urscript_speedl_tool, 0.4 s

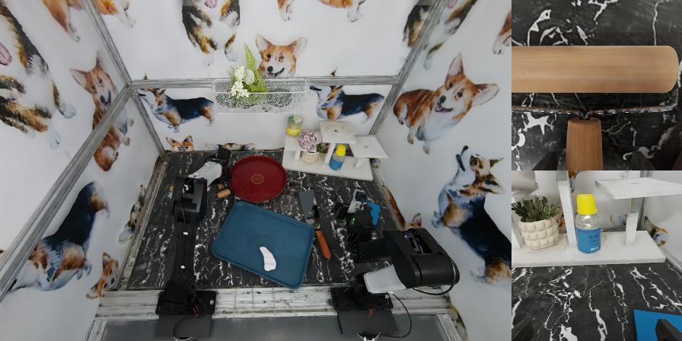R 374 759 476, 19 18 97, 98 4 -20, 91. L -200 857 660, -21 88 42, 91 2 42, 54. Camera 875, -1 77 64, 100 2 0

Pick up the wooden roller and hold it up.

speedl(in_tool([0.000, 0.000, 0.000, 0.00, 0.00, 0.00]), a=5) # right
rq_move(0) # right
speedl(in_tool([0.000, 0.000, 0.000, 0.00, 0.00, 0.00]), a=5) # left
rq_move(106) # left
